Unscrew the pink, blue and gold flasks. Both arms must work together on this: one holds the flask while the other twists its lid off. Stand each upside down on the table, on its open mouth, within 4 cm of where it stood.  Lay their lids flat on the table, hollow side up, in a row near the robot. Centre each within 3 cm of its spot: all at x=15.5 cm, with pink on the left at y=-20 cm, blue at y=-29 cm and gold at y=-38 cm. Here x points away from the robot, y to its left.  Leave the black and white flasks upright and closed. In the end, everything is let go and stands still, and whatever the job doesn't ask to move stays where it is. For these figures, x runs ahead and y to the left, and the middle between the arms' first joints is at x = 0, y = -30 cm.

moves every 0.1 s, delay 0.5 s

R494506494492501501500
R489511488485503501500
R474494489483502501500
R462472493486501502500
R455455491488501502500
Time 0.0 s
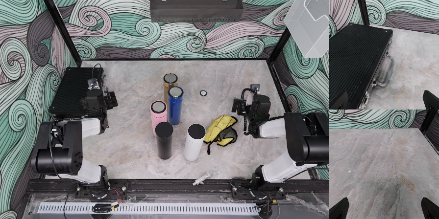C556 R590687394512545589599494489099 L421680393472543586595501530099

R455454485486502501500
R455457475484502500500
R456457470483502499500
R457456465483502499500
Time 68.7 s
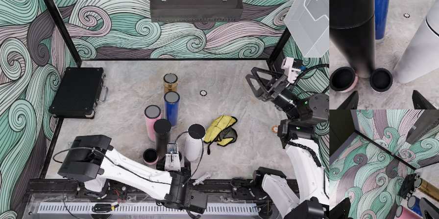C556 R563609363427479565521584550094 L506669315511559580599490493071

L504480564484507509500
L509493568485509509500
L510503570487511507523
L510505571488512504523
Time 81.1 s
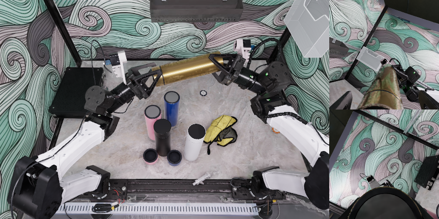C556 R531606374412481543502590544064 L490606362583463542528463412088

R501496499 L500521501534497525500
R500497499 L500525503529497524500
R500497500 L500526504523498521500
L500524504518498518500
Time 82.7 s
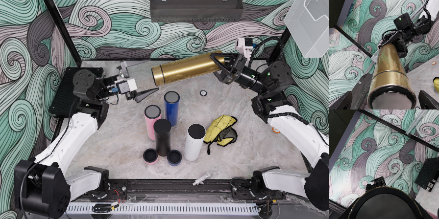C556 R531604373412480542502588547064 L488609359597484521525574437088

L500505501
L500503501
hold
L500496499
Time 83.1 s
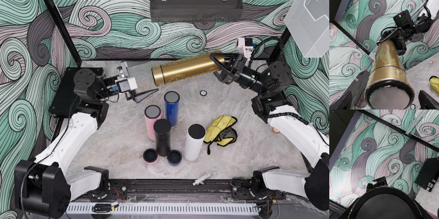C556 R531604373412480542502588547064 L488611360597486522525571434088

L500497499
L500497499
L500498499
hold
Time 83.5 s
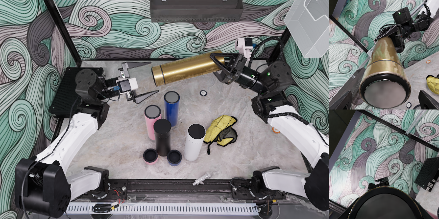C556 R531605373412480542502588547064 L488613360597488522524569432088

hold
hold
hold
L505499501500499501500
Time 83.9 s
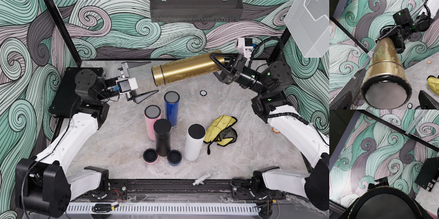C556 R531605373412480542502588547064 L488613360597487522525570433088

L510498502500498502500
L513496503500497503500
L515493504501497503500
L510492504501497502493
L506494505501497502493
L503496504501497501462
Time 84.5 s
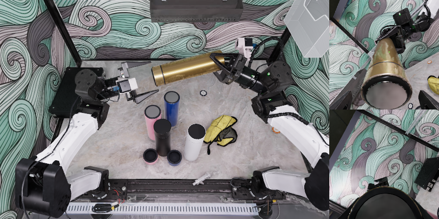C556 R531605373412480542502588547064 L488613360597487522525569432088

L502495503501498501466
L502494502502499500483
L502495501501499501485
L501496500492501498485
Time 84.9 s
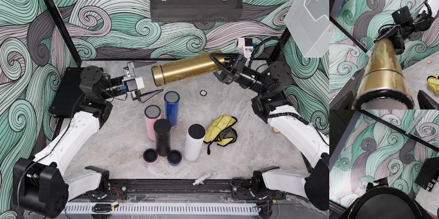C556 R531605373412480542502588547064 L492613360597490523524570432081

L501498499483503496485
L500499498461505490490
L500499498441507485490
L500499498426509482490
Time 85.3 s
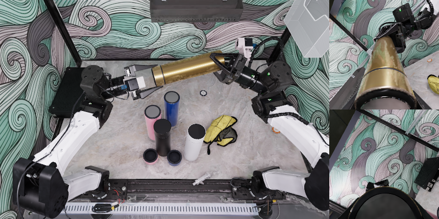C556 R531605373412480542502589546064 L492613361597490524524569432063

L499499499419509480490
L498498499417509479490
L498498499417509479490
L498498498426508481490
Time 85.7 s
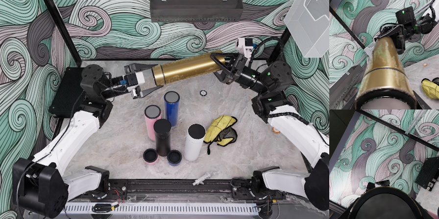C556 R531605374412480543502589545064 L492613361597491524526549417063

L497498498435507483490
L490499497451505487490
L483499496465503490490
L476500495480501494490
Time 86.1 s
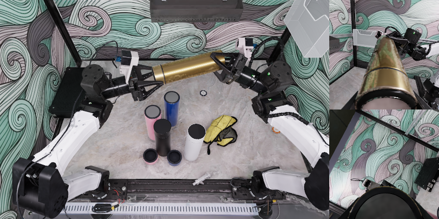C556 R532605374412480543502589546064 L492613360597491524520470407063

L472500493490500496490
R499500498 L477500492496501498490
R499500497 L482499491
L491498490502503499490
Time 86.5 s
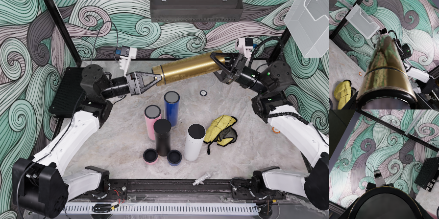C556 R532605374412480543503589546064 L491613359597492522508423437063

L495498490503504499490
L498498490504503500490
L498498492504502500490
L498498493504502500490
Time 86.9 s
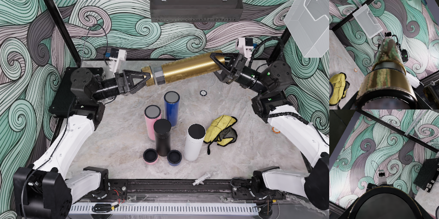C556 R531605374412480543503588547064 L483613359596492527508416446063

L498499494504501500490
L499499495503501500490
L499498496
L500499498
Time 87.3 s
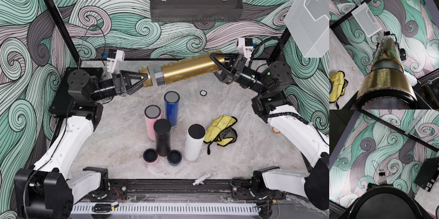C556 R531605374412480542503588547064 L482613358597491525506416447063

hold
hold
hold
hold
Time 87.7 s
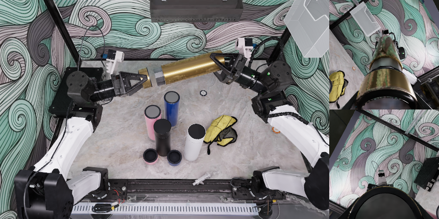C556 R531605374412480542503589546064 L482613357597490523505417444063

hold
R499507507502501494490
R498514514504501488490
R496518529508501480490
R494519542511500474490
R490521551514497470490
R486526551515494468490
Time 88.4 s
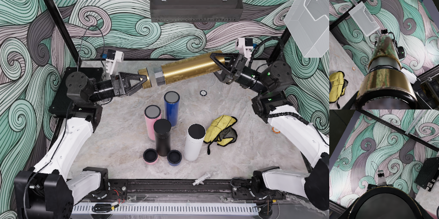C556 R531605373412480543503588547064 L482613356597490523505418444063

R479530545516491467490
R475535538516488467490
R472540528515485467490
R469544521515483466490
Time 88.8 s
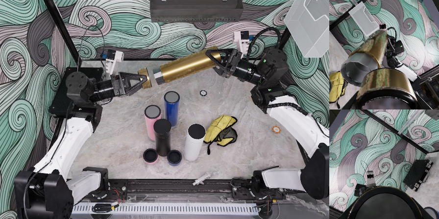C556 R529607384410494543521581554064 L482613356597490523505418444063

R470550512514482466490
R473554505513480465490
R477558497512479465490
R480560492511477465490
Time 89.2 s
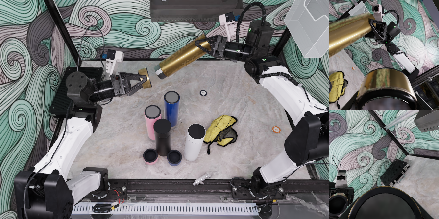C556 R522611401409515539540561569064 L482613356597490523505418444063

R482562487511476466490
R484563485511476466490
R483561487511477471490
R481558491511479475490
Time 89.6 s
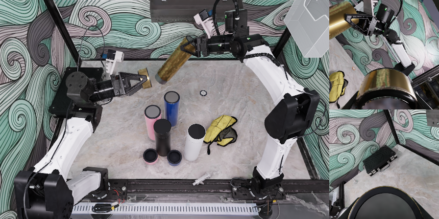C556 R511622406413539530544534583064 L482613356597490523505417444063

R483555496507484484490
R486553500504488491490
R495549497498492495490
R499545493495494497490
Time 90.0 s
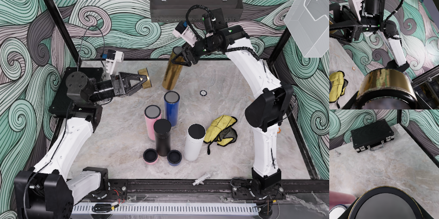C556 R503637404425563521533507594064 L482613356597490523505417444063

R500525494497496500490
R499508495499496502490
R498494497501496504490
R498489496501496504490
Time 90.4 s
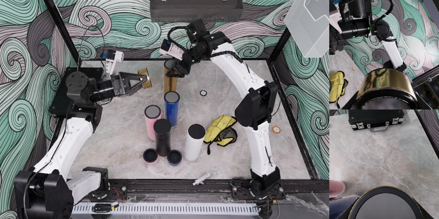C556 R498653402433573516521498598064 L482613356597490523505417444063

R499490495500496504490
R499490493499496503490
R499491493499497503490
R499491493499497503490
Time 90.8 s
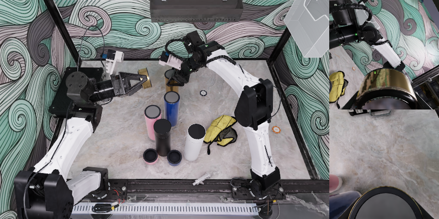C556 R499662402436576514521500598064 L482613356597490523505417444063

R499491495499498503490
R500494496
R500498498
hold
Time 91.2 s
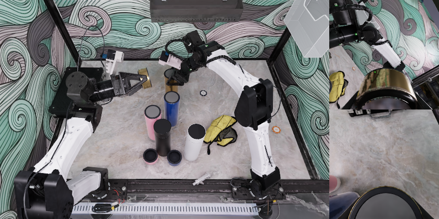C556 R498662402435575514520499598064 L482613356597490523505417444063

hold
hold
hold
hold
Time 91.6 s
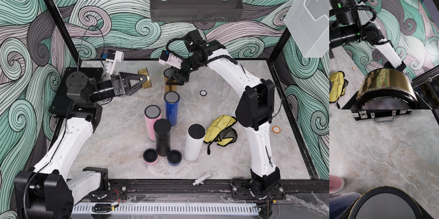C556 R498659401433573512517500598064 L482613356597490523505417444063

hold
R500505501 L499498504510495501490
R500509501 L499496507520490502490
R500513501 L501496507531485503490
R500517500 L503495505538482504490
R500516501 L504492500544480505490
R500513502 L503487499547478506490
R499508503 L502485498549477506490
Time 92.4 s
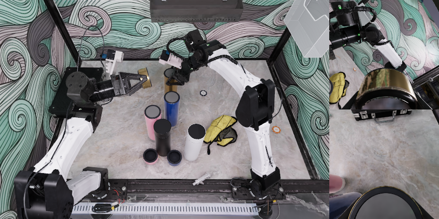C556 R498659401433573512517500598064 L482613358596490526508421440063

R499507502 L501483498549476507490
R500507501500500500519 L500483496548476507490
R500507501500500500519 L499481495548475507490
R509499495498499499515 L499481492547475507490
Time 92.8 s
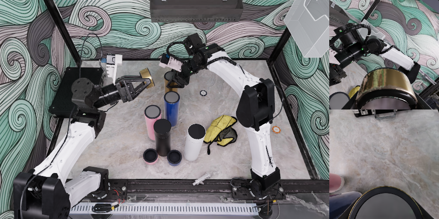C556 R498664400433574511517501598064 L484616359592484537523445420063

R519495489496499497500 L499480490546475507490
R528488489495500496500 L499481489541478506490
R532481491495502497500 L499482489536481505490
R530468486493506502500 L499485490526486503490
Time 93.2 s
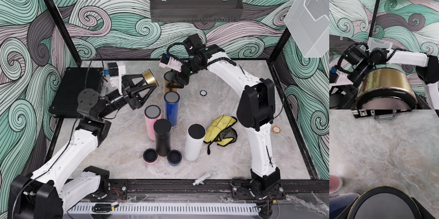C556 R498663401432572512517500599081 L486616358586475545542484411063

R528459480490510506500 L499488491518491502490
R521449466486517515500 L498490493512495500490
R515445455481522522500 L497490494508497499490
R506455447477523526500 L497491495505499498490
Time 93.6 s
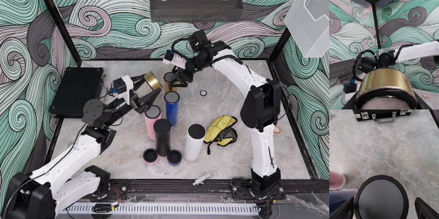C556 R504655400431571513518500598082 L489615355580464549558521421063

R497460451478523529500 L498492495504500498490
R490472456478521530516 L498492495503500498490
R485479459478519531516 L498492495503500498490
R484480464479518533508 L499493495502501498490
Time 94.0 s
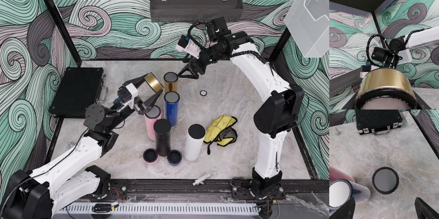C556 R513635391424562520530507595082 L489614354577461550562533429063

R486479468480518535500 L499495496
R488476473479519538500 L500497498
R489474477479518541500
R484477484478516541500
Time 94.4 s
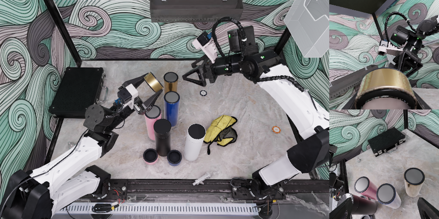C556 R514620371413541527542533585097 L489613354577459550563534430063

R481480490477514540500
R464490506480511528500
R452500518484508516500
R451505529489508508500
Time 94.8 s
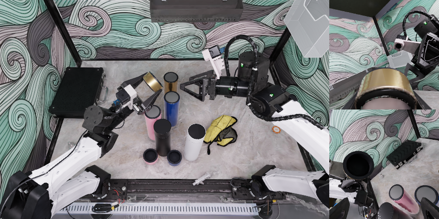C556 R511612353406514532534560572097 L488612353576458549563535431063

R456506532493508504500
R467502527496508503495
R472499523498507502495
R481504518498506501500
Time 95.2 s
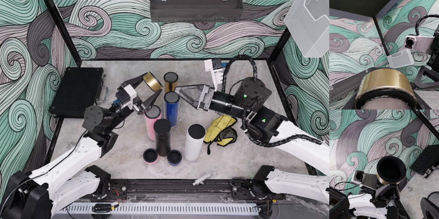C556 R501607346406493533515579560097 L488612353576458549563534431063

R487510516498506500500
R492514514497505499500
R492514513497505499500
R492515513497505499500
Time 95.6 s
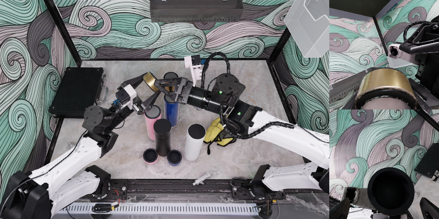C556 R490607351407492535514582556093 L488612353576458549563534430063

R492515513497505499500
R493514511497505498500
R496509506498503499500
R499503503
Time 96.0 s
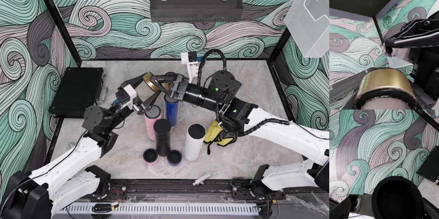C556 R488606352407491535513582556093 L488612353576458548563534430063

hold
R500502500
R500503500
R500503500
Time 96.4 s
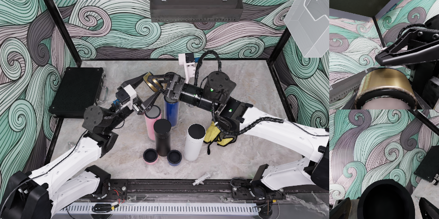C556 R487609355408493539516583553093 L488612353577458548563534430063

R500503500
R500503500
R500503500
R500503500
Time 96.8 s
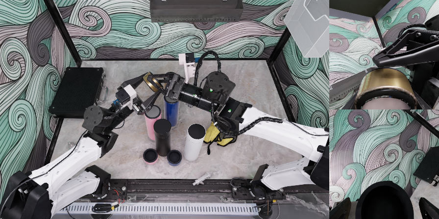C556 R487609355409492540516583553093 L488612353577458548563534430063

R499503499
R499503499
R499503499
R500503500
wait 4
R500499499500500500460
R500499500500500500460
R500499500500500500473
R500501500500500499486
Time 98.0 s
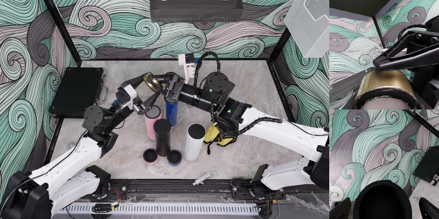C556 R487609355409493540517583553093 L488612353577458548563534430063

R500501500500501500486 L500499500501499500525
R500501501500501499486 L499499500501499500525
L494507491500503501518
L488516482498507501500
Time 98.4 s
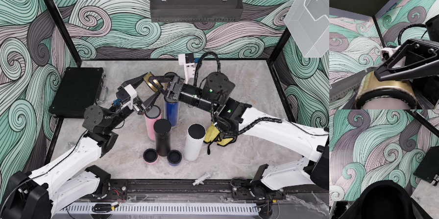C556 R487609355408492539516583553062 L489612353577458549563534430063

R505507494503496494490 L478543474491509509500
R510515488505492487490 L472569472484508517500
R528522477510486480490 L480573473480509522500
R545524468514482476490 L493570474478511524500
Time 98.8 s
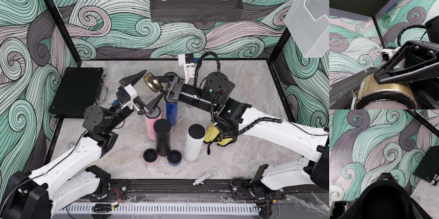C556 R487610355408493539517583553062 L489611353577458548562534430086

R563522459519479476490 L503565478475513524500
R571522452521476476490 L504564479475513524500
R570529447521476477490 L503555476477512522500
R566536444519476478490 L502550472479512520500
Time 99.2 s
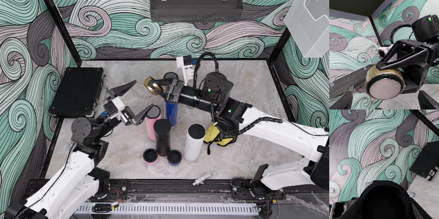C556 R488615354406503535523580555062 L477619343581464547558540429086

R558543443518477480490 L501549469480512519500
R553545445517478483490 L499549468480512518500
R545545447516479486490 L498550466481513517500
R539544449516480489490 L498551463481514516500
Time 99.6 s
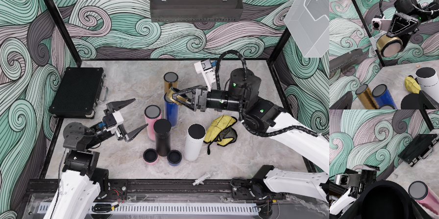C556 R510618345405518524530562573062 L477631336590490542542539418086

R531544453516481491490 L499555470482516516500
R526544457517482493490 L500556475484517516500
R520546465518482494490 L504564491484518513500
R516547473519482495490 L507569503485519510500
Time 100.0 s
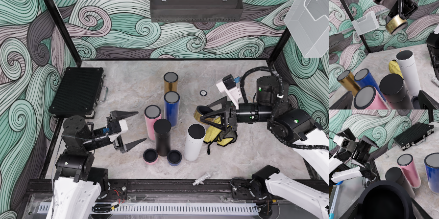C556 R528629332407533515528541587062 L476640328593512534528535411086

R511552487522481495490 L509573510487516506500
R508555497525480496490 L508573514490512504500
R502562509522480498490 L506563513498507501500
R498566519519482499490 L505555513503504499500
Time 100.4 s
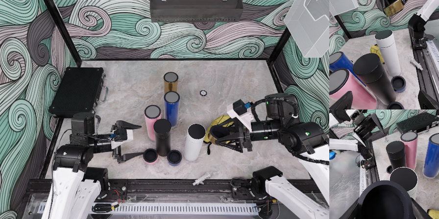C556 R537642321409541509520522596062 L476655324593532518511523403086

R494562522516485502490 L504545511504502498500
R493555524515488503490 L504538510503501498500
R494547519513492504490 L503531505500501499500
R494542515509495504490 L502528498496501500500
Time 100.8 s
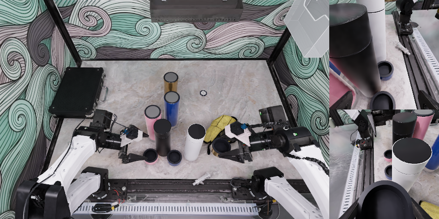C556 R541663320413548503506504600062 L479678328591540497496502400086

R495534512507498504490 L501519493495501500500
R495527513506499504490 L500512491495500499500
R495521507502499504490 L500506490496500499500
R496519500498499503490 L499506488494500499500
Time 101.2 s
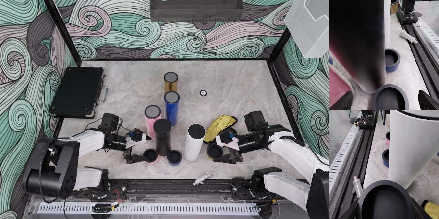C556 R540686325414551494493501600062 L480692332591540496495503400086

R497510496497499503490 L499506487493500499500
R497503495497499503490 L499506486492500500500
R497497496498499503490 L499504488493500499500
R498497494497499503490 L500501492495500499500
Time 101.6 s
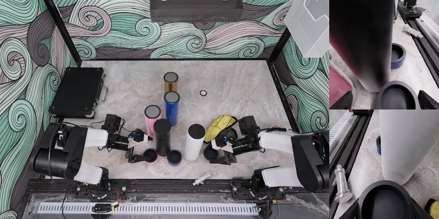C556 R540698328414551494492498600062 L480695334591541497494505400086

R498497493496499503490 L500500495497501499500
R498497492495499503490 L500499496
R498497493495499503490 L501498497
R498497493496499502490 L501498499
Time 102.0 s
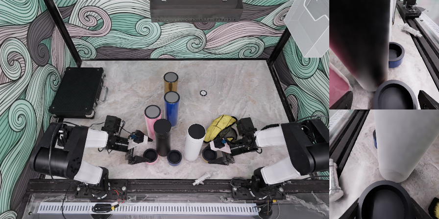C556 R539701329414551494491496600062 L480696332591541496494502400086

R499497494497500502490 L501498500
R499498497
R500498498
hold
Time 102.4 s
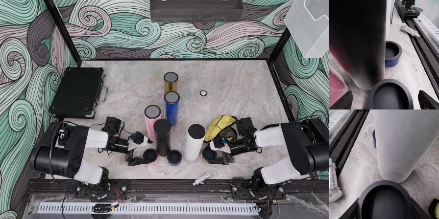C556 R539701329414550494491498600062 L480697330591541494494499400086

hold
hold
hold
hold
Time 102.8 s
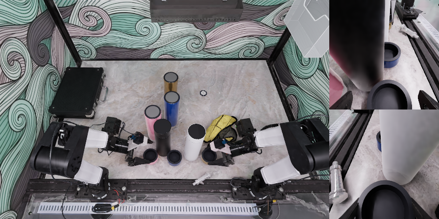C556 R539701327413548492491500600062 L480696330592540494494499400086

hold
R498501502 L501500501
R496501504 L503500501
R494502505 L505500501
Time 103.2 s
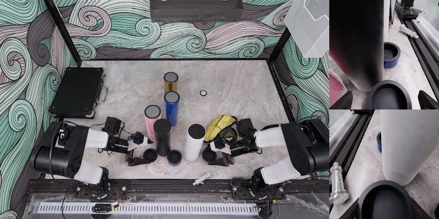C556 R539700327413548492491500600062 L480696330592540494494499400086

R493502506 L506500501
R493503506 L506501502
R492505505 L505501502
R492507504 L504501503
